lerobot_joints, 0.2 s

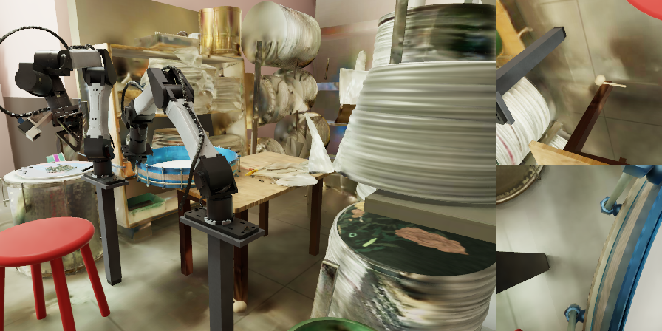R joints 81 136 110 -37 3 7, 96 248 53, 12 45 -89, 96 -29 -2, 16. L joints -142 76 67 -71 -25 52, -152 100 192, 12 -45 -88, 22 88 -42, 92. Camera -487 -828 325, 73 64 -22, 66 -75 0
{"right_j1.pos": 80.9, "right_j2.pos": 135.6, "right_j3.pos": 109.9, "right_j4.pos": -37.1, "right_j5.pos": 2.6, "right_j6.pos": 7.4, "right_grip.pos": 17, "left_j1.pos": -142.1, "left_j2.pos": 75.5, "left_j3.pos": 67.4, "left_j4.pos": -70.6, "left_j5.pos": -25.4, "left_j6.pos": 52.0, "left_grip.pos": 99}

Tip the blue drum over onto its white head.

{"right_j1.pos": 81.2, "right_j2.pos": 136.0, "right_j3.pos": 110.1, "right_j4.pos": -36.9, "right_j5.pos": 3.1, "right_j6.pos": 5.8, "right_grip.pos": 0, "left_j1.pos": -141.8, "left_j2.pos": 75.0, "left_j3.pos": 68.4, "left_j4.pos": -71.5, "left_j5.pos": -25.4, "left_j6.pos": 51.5, "left_grip.pos": 100}
